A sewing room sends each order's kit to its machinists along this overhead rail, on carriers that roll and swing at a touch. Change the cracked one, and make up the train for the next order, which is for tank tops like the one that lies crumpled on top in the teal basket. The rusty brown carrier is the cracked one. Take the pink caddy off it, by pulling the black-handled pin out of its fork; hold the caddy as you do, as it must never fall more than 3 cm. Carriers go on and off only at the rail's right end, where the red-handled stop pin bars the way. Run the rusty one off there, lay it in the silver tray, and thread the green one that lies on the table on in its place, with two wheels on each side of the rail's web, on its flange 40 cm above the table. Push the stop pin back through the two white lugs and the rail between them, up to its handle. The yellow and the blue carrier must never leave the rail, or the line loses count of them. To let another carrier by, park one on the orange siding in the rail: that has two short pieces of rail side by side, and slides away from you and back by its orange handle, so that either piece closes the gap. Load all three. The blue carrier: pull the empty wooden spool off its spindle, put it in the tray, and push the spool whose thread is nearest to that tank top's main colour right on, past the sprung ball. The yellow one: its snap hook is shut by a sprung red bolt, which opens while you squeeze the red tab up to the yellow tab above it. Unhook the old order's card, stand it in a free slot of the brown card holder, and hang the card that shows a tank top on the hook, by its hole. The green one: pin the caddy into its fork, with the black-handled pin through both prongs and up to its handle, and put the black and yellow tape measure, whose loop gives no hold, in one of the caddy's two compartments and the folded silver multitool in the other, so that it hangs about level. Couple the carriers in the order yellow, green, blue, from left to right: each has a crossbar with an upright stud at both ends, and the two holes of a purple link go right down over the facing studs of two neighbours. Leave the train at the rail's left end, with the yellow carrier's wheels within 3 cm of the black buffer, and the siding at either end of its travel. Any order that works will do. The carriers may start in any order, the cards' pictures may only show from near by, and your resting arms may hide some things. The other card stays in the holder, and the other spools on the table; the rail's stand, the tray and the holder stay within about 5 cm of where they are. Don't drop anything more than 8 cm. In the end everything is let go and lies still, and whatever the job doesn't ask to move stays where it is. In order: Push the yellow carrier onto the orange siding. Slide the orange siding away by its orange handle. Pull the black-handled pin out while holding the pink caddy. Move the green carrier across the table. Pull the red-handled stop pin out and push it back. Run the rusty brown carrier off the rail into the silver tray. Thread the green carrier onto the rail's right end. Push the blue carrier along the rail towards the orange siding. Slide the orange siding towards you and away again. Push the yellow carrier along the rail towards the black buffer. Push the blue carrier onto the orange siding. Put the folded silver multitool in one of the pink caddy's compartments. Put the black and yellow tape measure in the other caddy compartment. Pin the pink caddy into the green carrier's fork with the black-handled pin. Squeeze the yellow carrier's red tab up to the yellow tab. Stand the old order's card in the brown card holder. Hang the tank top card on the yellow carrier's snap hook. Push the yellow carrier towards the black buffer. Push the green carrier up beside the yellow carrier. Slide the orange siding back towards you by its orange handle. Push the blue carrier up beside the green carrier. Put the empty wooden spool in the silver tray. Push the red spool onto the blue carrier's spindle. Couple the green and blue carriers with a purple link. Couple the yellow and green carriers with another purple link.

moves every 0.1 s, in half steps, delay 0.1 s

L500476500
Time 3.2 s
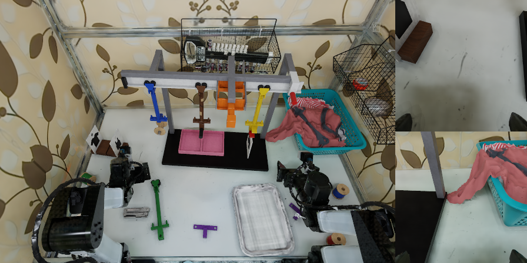C550 R581697373496529596600505502094 L428712378495563578599490514094

L502452499
L519416522511506504474
L539388548522514509474
L574384560534522519486
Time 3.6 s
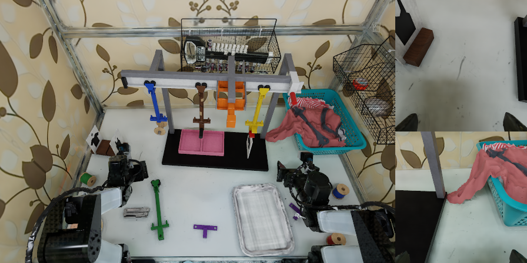C550 R581697373496529596600505502094 L430703380497559580599490511069

L598388559538524528500
L613388541544522536500
L614370533553516541500
L612358519558508536500
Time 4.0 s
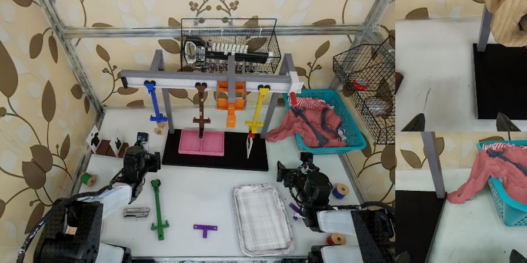C550 R581697373496529596600505502094 L451692385505548588600505491069

L607348510561504530500
L600350505560500518500
L595358503557496508500
L592374506552496497500
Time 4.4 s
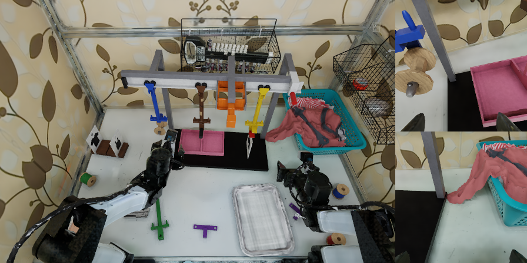C550 R581697373496529596600505502094 L473676384510526596597521484069

L595392512546498489500
L595414516540502481500
L596420518537506475500
L598426519536510469500
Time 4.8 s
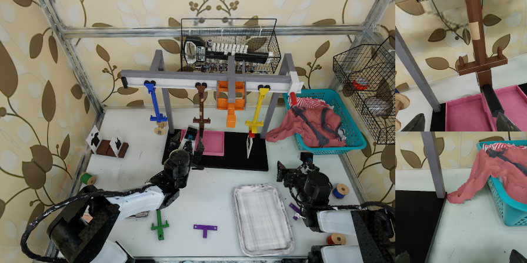C550 R581697373496529596600505502094 L490666385516510598597519482069

L601428520534514465500
L600436518533516464500
L598442514532518465500
L602444504530520465500
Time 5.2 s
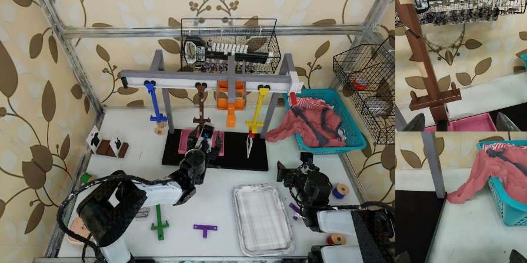C550 R581697373496529596600505502094 L506662388524495597597511477069

L605444496528524466500
L613440481527524469500
L617438470526524472500
L608438465524520475500
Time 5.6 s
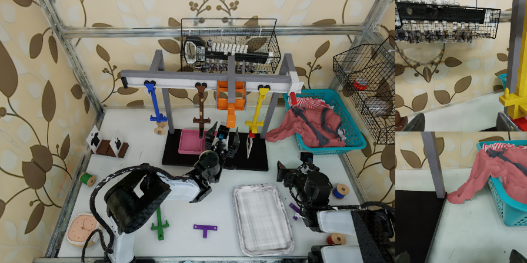C550 R581697373496529596600505502094 L524657387533482593594502467069

L596440464522516481500
L570456479516508488500
L551474495511504495500
L530488516
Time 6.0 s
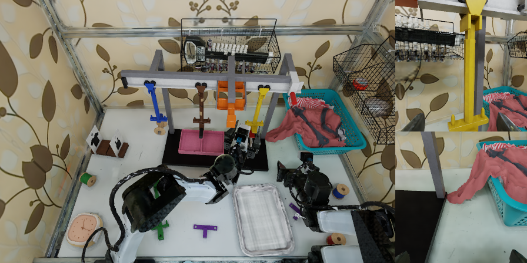C550 R581697373496529596600505502094 L538650382538471588591498460069

L518496531502500499500
L515500535
L517506536
L518510538
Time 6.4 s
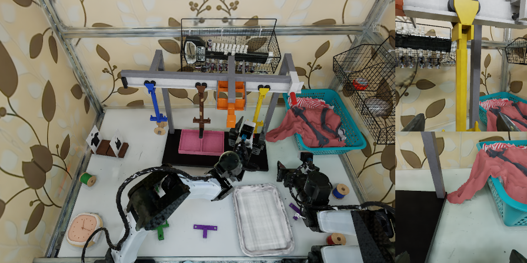C550 R581697373496529596600505502094 L540647385537469588592497460069

L522514536
L523514533
L523512533
L523510533
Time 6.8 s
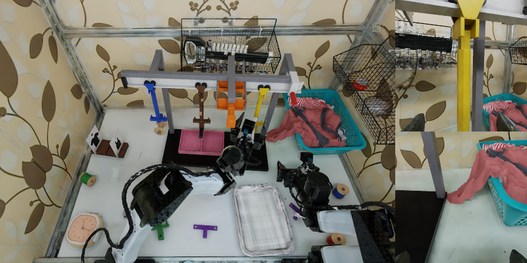C550 R581697373496529596600505502094 L542648390537469588592497461069

L521510534
L520512532
L520514532
L519514531
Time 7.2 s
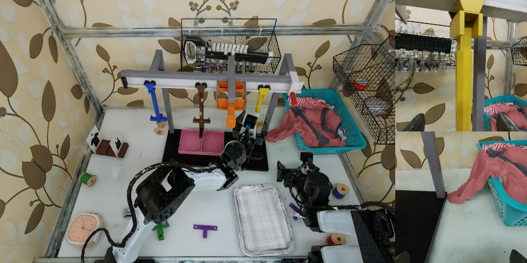C550 R581697373496529596600505502094 L544647394537469588592497461069

L518514527
L514512520498504501460
L511512513498504501460
L504512509500504500469
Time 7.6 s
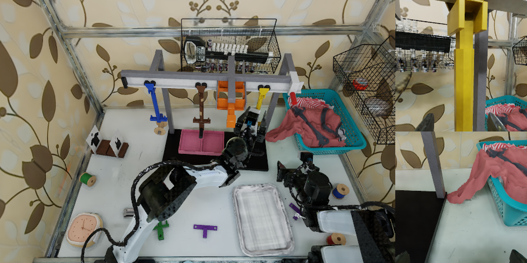C550 R581697373496529596600505502094 L545648396537470588592498460030

L502512508500502500490
L480512510500502500495
L461512510
L435512509
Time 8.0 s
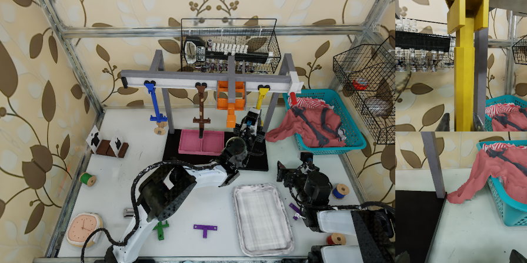C550 R581697373496529596600505502094 L544651397538471588591499460020

L416490510
L408460503506502490500
L409440500512504488500
L424442495512504488500
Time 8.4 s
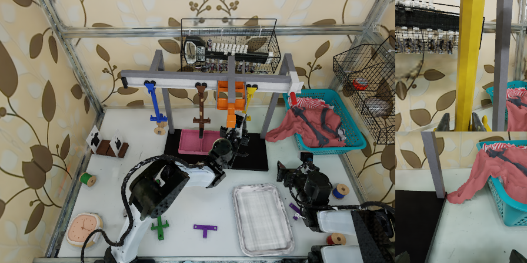C550 R581697373496529596600505502094 L530656400538476590592501461020

L437450495510504488500
L462456490510506488500
L477462489508506489500
L488462490509506491500
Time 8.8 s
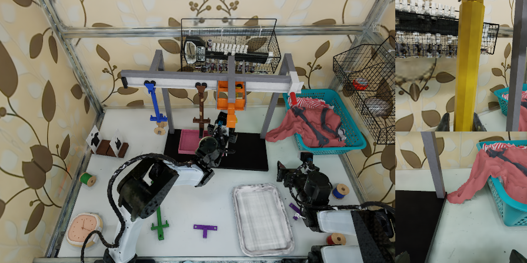C550 R581697373496529596600505502094 L523654400538474589592500461020

L491464491507504492500
L491464491507504492540
L491464491507502492540
L489466483507502492530
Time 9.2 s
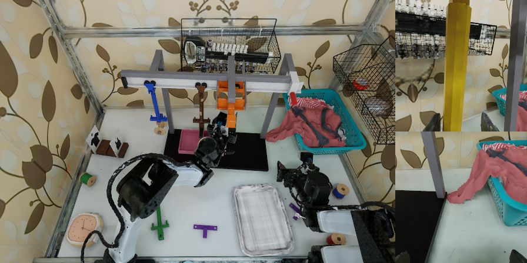C550 R581697373496529596600505502094 L523654400539474588592500460059

L489466477507500492509
L485468469507500492505
L483472466506498495500
L481476465505498496500
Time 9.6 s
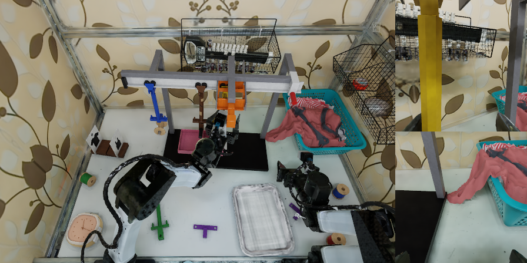C550 R581697373496529596600505502094 L521653397539473588592500460068

L482476462505498496500
L478476451506498495500
L471478441506498495500
L469480433506500495500
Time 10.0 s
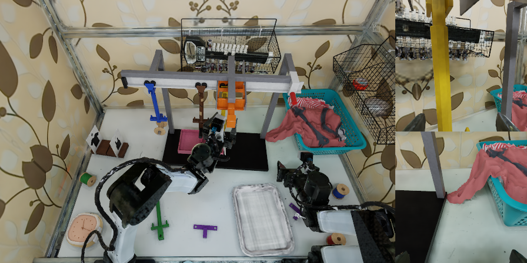C550 R581697373496529596600505502094 L518653391539473588591499459068

L469474431505500493500
L477472453505500493500
L486474476506498495500
L492480493505498496500
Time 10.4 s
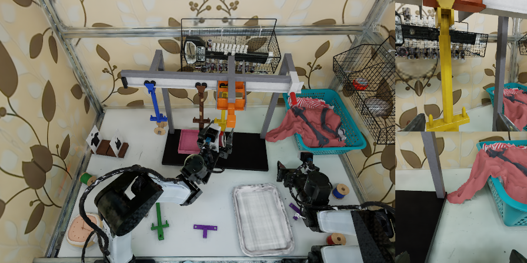C550 R581697373496529596600505502094 L515650382540472587591498458068

L496492495
L496492495
L496492495
L496492497
L498492496
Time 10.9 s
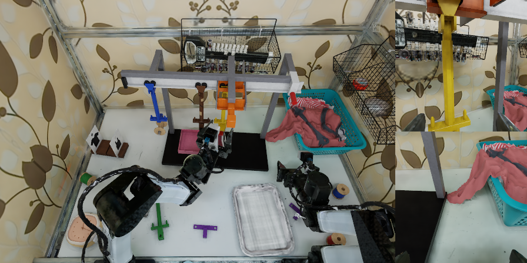C550 R581697373496529596600505502094 L514650382539471588591498459068

L498494496
L501496497
hold
hold
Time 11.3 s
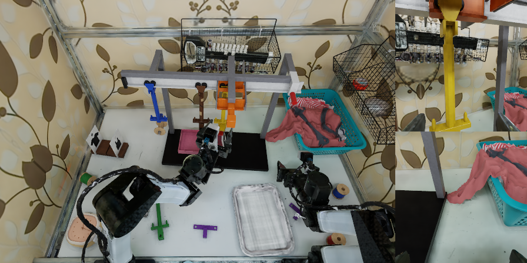C550 R581697373496529596600505502094 L514649382539470587591498459068

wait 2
L500500500498494501500
L500500500494488501500
L500500500488474503500
L500500500482462504500
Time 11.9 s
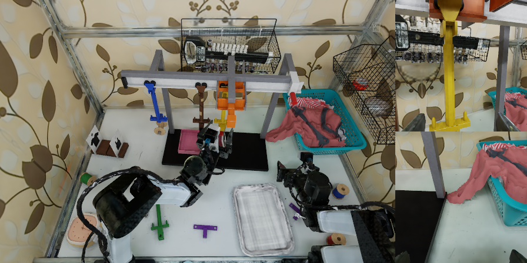C550 R581697373496529596600505502094 L514649381535472589593497463068

L498498505478454506500
L493500512477450507500
L490506525479456508500
L490512534479464508500
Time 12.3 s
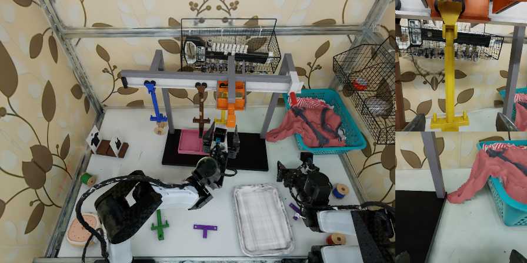C550 R581697373496529596600505502094 L515647380516479596598494482068

L491518546484476508500
L497526553486486509500
L503534556491492509500
L507534559493496508500
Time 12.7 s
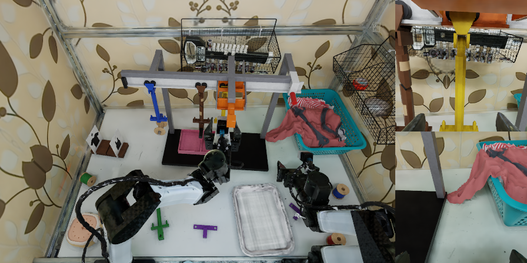C550 R581697373496529596600505502094 L514645385507482598599494492068

L512532556493498508500
L517530554492502506500
L519526553494504505500
L519528553494506505500
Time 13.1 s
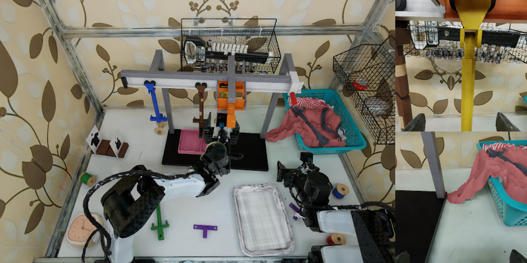C550 R581697373496529596600505502094 L513645391505483598600495494068

L519530553494506505500
L519526553494506505500
L518522547495504504500
L515520540497504504500
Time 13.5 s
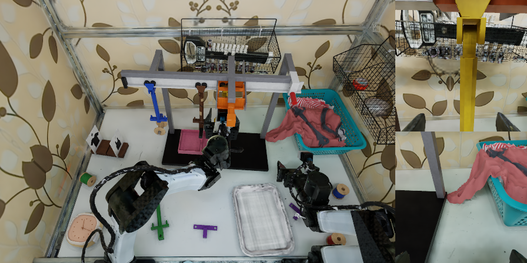C550 R581697373496529596600505502094 L514647397505484599600496494068

L512516530496504502460
L510516522497504504460
L517516516496504502470
L524516513496504502491
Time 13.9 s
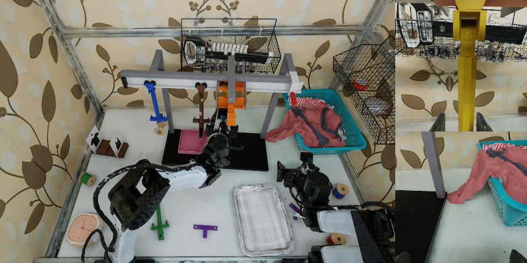C550 R581697373496529596600505502094 L514647398506484599600496494025

L545516509497504504495
L564514509
L557514508
L546514504
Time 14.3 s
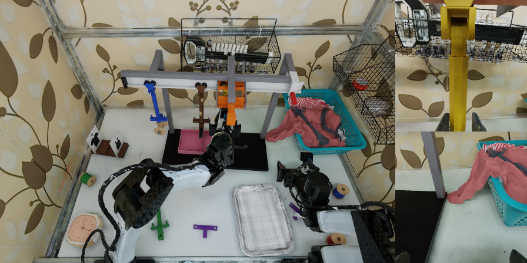C550 R581697373496529596600505502094 L520647399506484599600495493020

L525514506
L512516512
L512516512497498504540
L512516512497498504540
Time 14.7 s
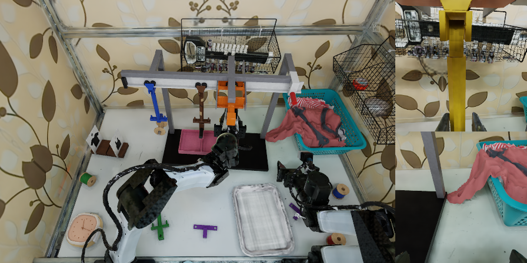C550 R581697373496529596600505502094 L521647398506484599600496493038

L509516505497498504530
L501516493497500504509
L498514481499500503505
L497516470
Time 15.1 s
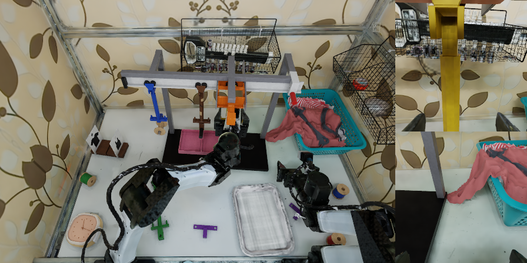C550 R581697373496529596600505502094 L522647399506484599600496493068

L492514461
L490502456
L484488443
L478474431503498492500
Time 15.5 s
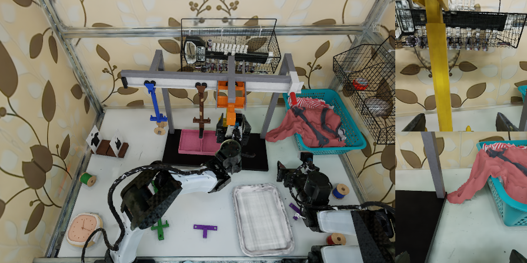C550 R581697373496529596600505502094 L524654393508488599600501492068

L476468423505498491500
L479468421505498491500
L479474448505496491500
L480482472503496492500
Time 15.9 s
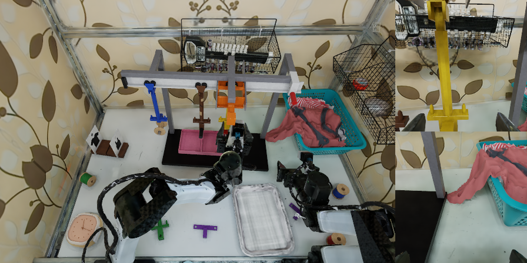C550 R581697373496529596600505502094 L524651382509487599600500491068

L478486491502496495500
L479488494502496495500
L479488494
L481486494
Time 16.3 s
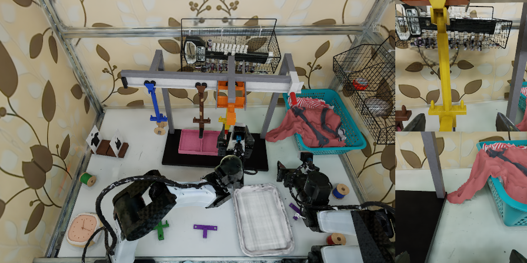C550 R581697373496529596600505502094 L524651381508486599600499492068

L484486494
L489488496
L495494498
hold
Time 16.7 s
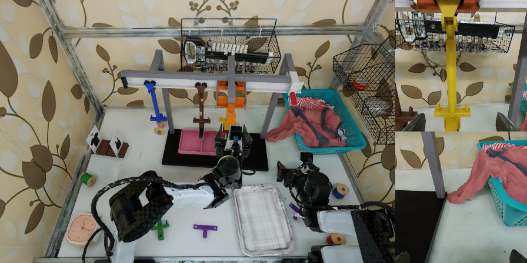C550 R581697373496529596600505502094 L522649380507485599600497493068

L501506502
L501504502
L501504502
L501504502
L501504502
L501504502
L501504502
L501504502
L503504501
L503504501
L502504499
L502504499
L503504501
L503504501
L503504501
R500476500 L495502504
R498454501 L488500508
R472418498508500498460 L480496510
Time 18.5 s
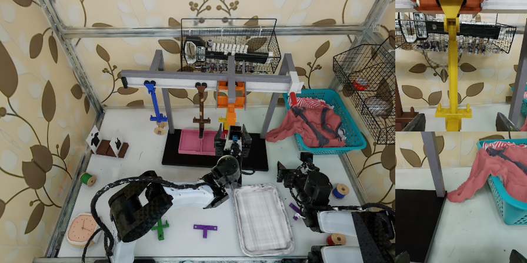C550 R581696373496529596600505502094 L521649380506485599600497493068

R449402496513500496460 L474488510501500497500
R417410480517502494468 L467478509504502494500
R408418471520510495487 L461470508505504491500
R409414464524518495493 L458470509505504493500
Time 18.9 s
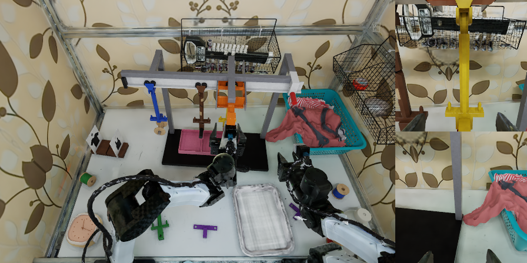C550 R565677371489515598599502511044 L516650383505486599600499495068

R420398463530524497500 L460474509504504494500
R430382461532528498500 L460478509502506495500
R432374460533530499500 L459482507500506496500
R430376452527530500500 L453482508501506497500
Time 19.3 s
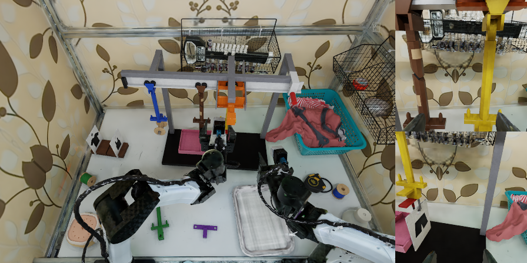C550 R547665364488504599599499512043 L509649385504486599600498496068

R431380445523530502500 L446482508501506497500
R431380440517528503500 L436478505499506498500
R434384441512528503500 L428472502497506499500
R438382450509526505500 L412458492497508499500
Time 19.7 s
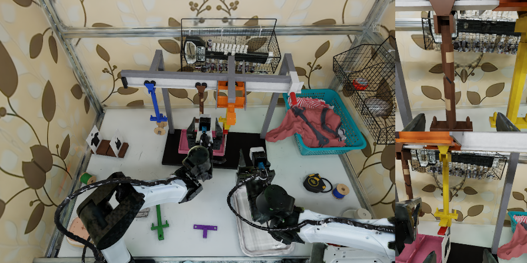C550 R527644353495490599600498505043 L496647387504488599600499496068

R441384460504524505500 L402450486497508499500
R454396474504522503500 L388446472496508502500
R463408483503518501500 L386444462495506503500
R477436489501514497500 L383456448495506504500
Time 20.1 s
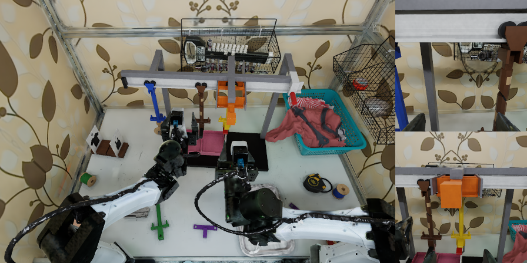C550 R516626348504486599600502496043 L475636383502487599600498498068

R486454494499508494500 L383466439495506504500
R496474495497504495500 L384486430495504507500
R496488497497502495500 L386496426496504506500
R494496496499502494500 L392504419498500505500
